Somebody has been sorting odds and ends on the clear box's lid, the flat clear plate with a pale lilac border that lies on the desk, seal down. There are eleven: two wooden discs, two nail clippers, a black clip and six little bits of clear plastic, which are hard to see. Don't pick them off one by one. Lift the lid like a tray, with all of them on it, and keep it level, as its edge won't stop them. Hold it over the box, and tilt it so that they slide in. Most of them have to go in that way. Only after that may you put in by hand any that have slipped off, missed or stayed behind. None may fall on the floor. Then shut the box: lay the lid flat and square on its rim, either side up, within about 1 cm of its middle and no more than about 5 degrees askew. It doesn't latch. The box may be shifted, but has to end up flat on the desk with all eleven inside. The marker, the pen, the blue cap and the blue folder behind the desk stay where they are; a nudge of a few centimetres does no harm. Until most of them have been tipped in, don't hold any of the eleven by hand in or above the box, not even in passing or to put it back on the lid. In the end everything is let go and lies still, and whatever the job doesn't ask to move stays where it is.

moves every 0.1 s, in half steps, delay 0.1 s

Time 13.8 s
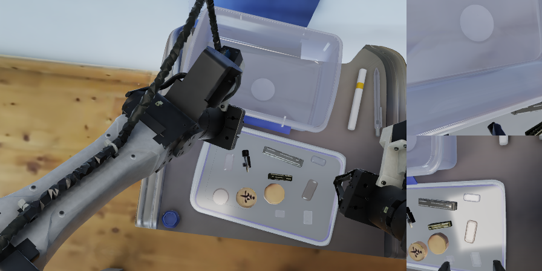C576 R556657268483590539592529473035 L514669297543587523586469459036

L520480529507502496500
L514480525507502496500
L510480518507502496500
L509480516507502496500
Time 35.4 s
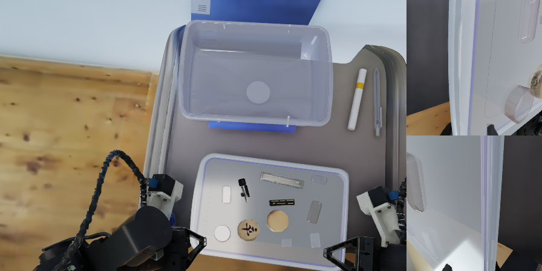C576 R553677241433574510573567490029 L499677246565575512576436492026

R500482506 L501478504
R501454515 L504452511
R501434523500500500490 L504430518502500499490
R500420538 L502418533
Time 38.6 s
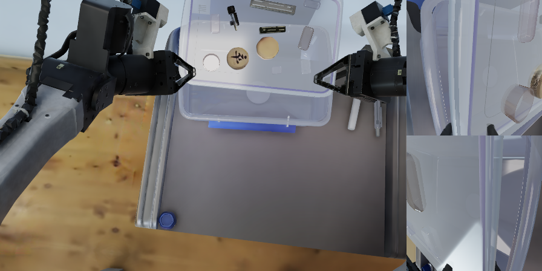C576 R549660312432569525573568511029 L494659315565568534575439476026

R506474544568500490490 L501472529563496494490
R509474541568500490490 L502472527565496493490
R508474537565500491490 L502474520561496493490
R507472535560500491490 L502472518557494494490
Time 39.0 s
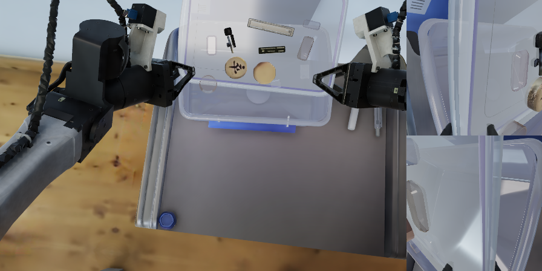C576 R549660312434563542575561526029 L494659316567556548574445461026

R507470534550500492490 L499470517549494495490
R506470532542500493490 L499470515539494496490
R505474528530500494490 L497474511524494496490
R504482524518500496490 L498480507514496498490
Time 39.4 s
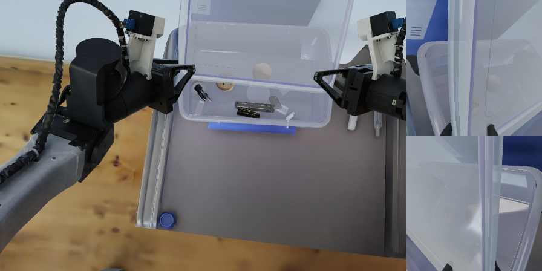C576 R549657315435556551575555536029 L495657318568546557573451453026

R503488516503500497490 L498488501497496499490
R502492512491500499490 L497492497487496500490
R504494511477500499490 L499494496473496501490
R503502509465500501490 L498500494459496503490
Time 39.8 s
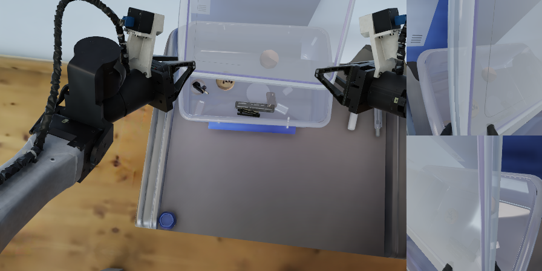C576 R549655315434556550575556536029 L495654319567547557574451453026

R501514502454502500490 L496512487446496503490
R498526492446502501490 L493524477438496504490
R498534480441502498490 L493534465434496503490
R498536469440502497490 L493540454429494502490
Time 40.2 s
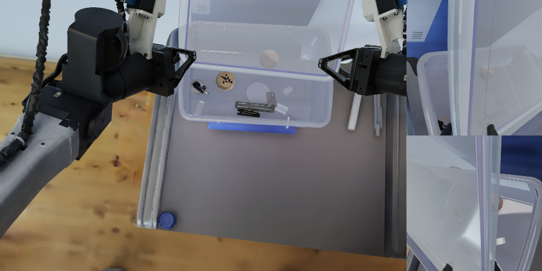C576 R549653317431562538572565525029 L495651320565559548576446463026

R498538454440500497490 L493542439430494500490
R498536450444500495490 L491540434434492498490
R498532456454498494490 L492536437442492498490
R499528465460498494490 L493530446449492498490
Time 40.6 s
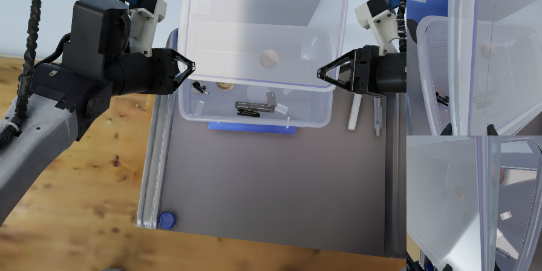C576 R549655310430569521571569509029 L494654313564569533577440478026

R499524473467498494490 L493524454455492498490
R499524479471498495490 L495522460460492499490
R499524484473498494490 L494522464462492500490
R500524487477498495490 L496522470468494500490
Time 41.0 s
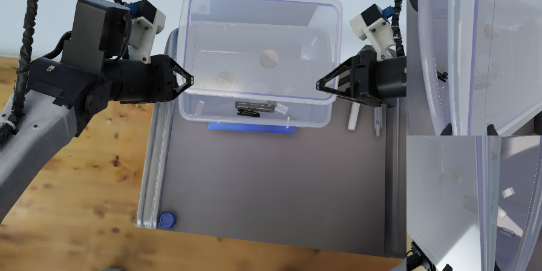C576 R548656306430571511571570501029 L494655309564573524577437487026

R501524489477498495490 L494520470466494499490
R500526487475498495490 L494522470464492499490
R499526492479498494490 L496520474468494500490
R499526496484498495490 L495520478472494499490
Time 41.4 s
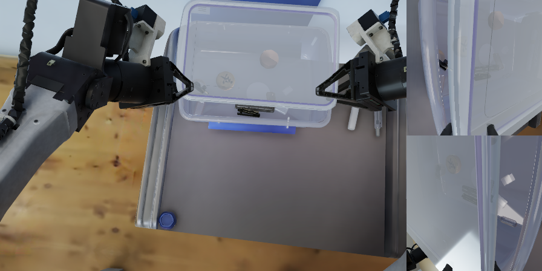C576 R548656304430571504571570495029 L494655306563575518577437493026

R500524500487498494490 L496518482475494500490
R499522504490498495490 L498516486479494499490
R500520506492498494490 L496514489481494500490
R500520506494498494490 L496514487483492499490
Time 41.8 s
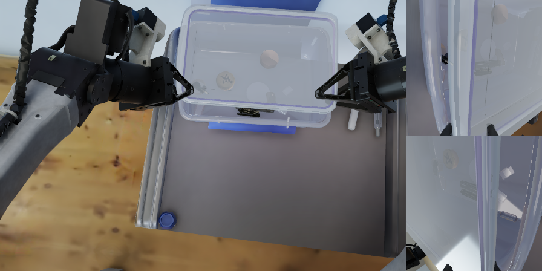C576 R548657303430571501571570492029 L494656306563576516577436495026

R500520506496498495490 L496512489483494499490
R504514505 L499508490487494500490
R504510507 L500506494489494499490
R505506509 L501500496494496500490
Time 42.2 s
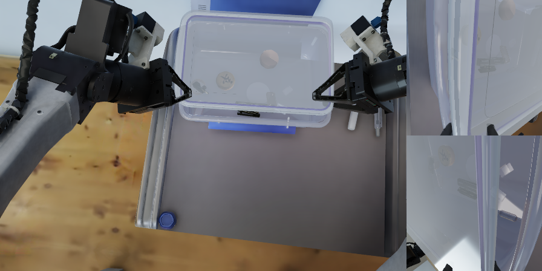C576 R547659303430571498571570491029 L493658305563577513578437499026

R505504509
R507504508
R506506506
R506504506 L503498501
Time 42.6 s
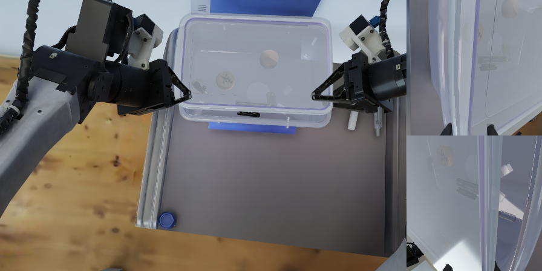C576 R547659303431572498572569491029 L493658304563577512578437501026

R506504504 L503496501
R505504503 L503496501
R505504503 L501496502
R503502501 L501496502
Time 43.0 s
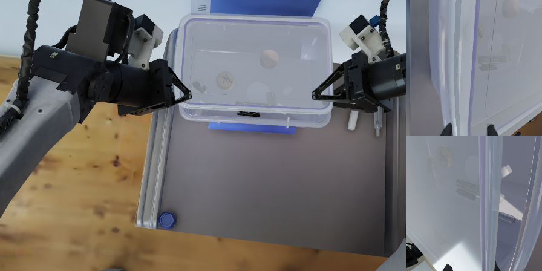C576 R547659303431572498572569492029 L493658304562577512578437502026

R503502501
R504502501
R503502501
hold
R500502500500502500536 L501498502502500499539
R502502499500502500536 L501498502502500499539
R494496496499498504525 L501496502501498497526
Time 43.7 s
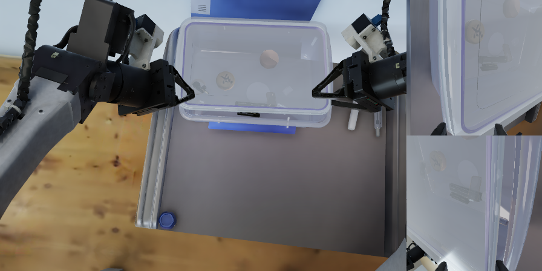C576 R547658305432573500573568489062 L494658304562578511578438500063

R499506490499494503500 L493500504
R501506489501492502500 L493500504
R499508490503492501500 L495500504
R499508490503490501500 L494500502
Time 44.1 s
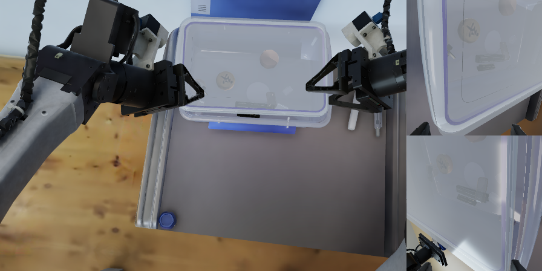C576 R547658305432573501573568488063 L494658304562577512578437499064

R499508490503492501500 L496500501
R499508492503492501500 L496502499
R499508492501494502500 L499502496
R504506492 L494502496
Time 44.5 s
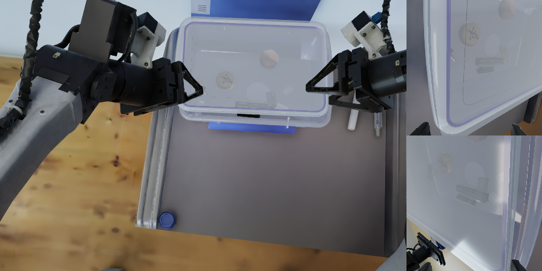C576 R549660305435576500575565490064 L494657305562577513578437501064

R499496492502498508500 L490500495
R504476492506502513500 L480496498
R510466492511506513500 L472494497
R520446496517510513500 L461480496500502500500
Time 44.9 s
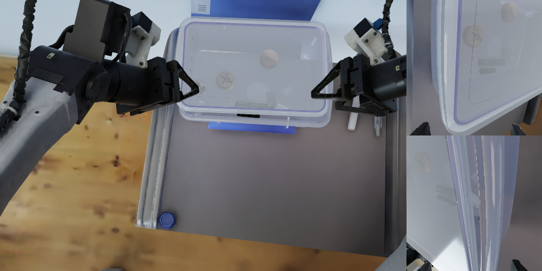C576 R553664304437577499577563489064 L491657305562577514577437503064

R526430496523514511500 L454466494502502499500
R527404499529516512500 L450448495506502498500
R527384499535518510500 L451430497508502499500
R513388502533516510500 L464434499508504499500
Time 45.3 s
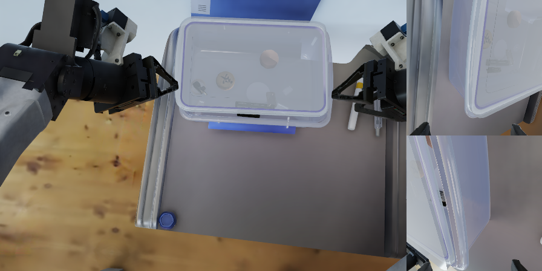C576 R562660303439578510577562487064 L482652306562577518577437504064

R501402502530512513500 L476446497506504500500
R482422504522506516500 L491472490502506499500
R473438502516502518500 L497488491497506499500
R469444502514500518500 L502492493497506499500
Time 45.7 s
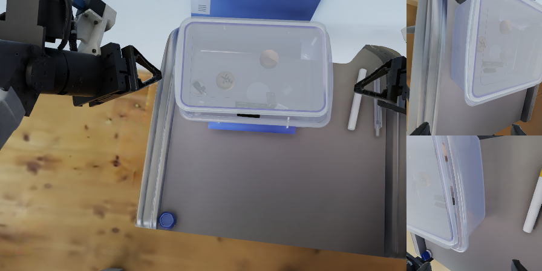C576 R566655303441579518578561487064 L478646306561576520578437503064

R469444502514500518500 L503492497
R469444502514500518500 L504490499
R469444502514500518500 L504490501
R471448501512500517500 L504492501
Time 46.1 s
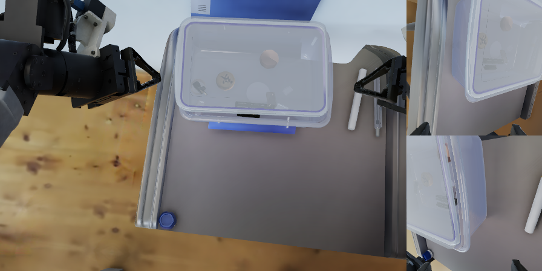C576 R565653304440578519577562488064 L478645306562576519577437502064

R475458500509500516500
R482472502506500513500 L502504499
R489486504505500509500 L500506500
R495492504 L501504502
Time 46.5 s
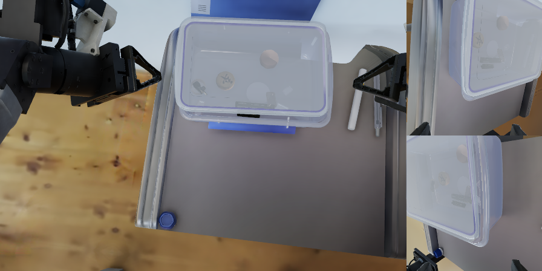C576 R562648303436573522573567490064 L479644305562576519577436501064

R499496504 L501504502
L501504502
L501504502
hold
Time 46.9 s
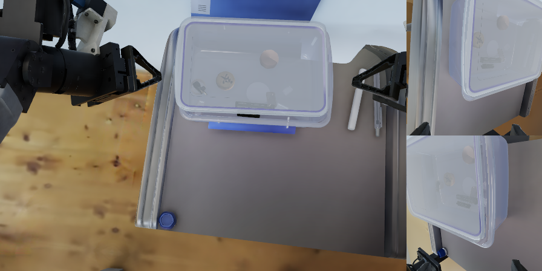C576 R562647304435572523572569491064 L479645306562576518577436501064

hold
hold
hold
hold
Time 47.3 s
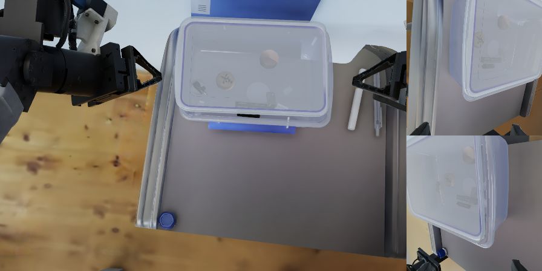C576 R562647304435572523572568491064 L479645306562576518577436501064

hold
hold
hold
hold
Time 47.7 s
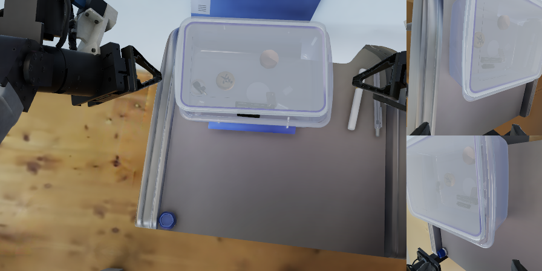C576 R562647304435572523572568491064 L479645306562576518577436501064

hold
hold
hold
hold
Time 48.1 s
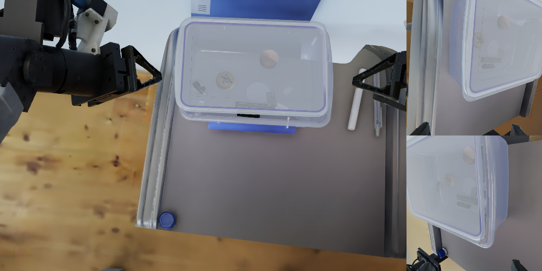C576 R562647304435572523572568491064 L479645306562576518577436501064

hold
hold
hold
hold
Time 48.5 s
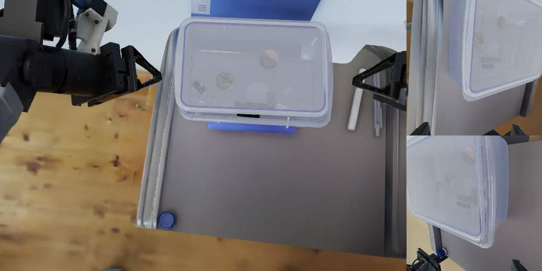C576 R562647304435572523572568491064 L479645306562576518577436501064

done
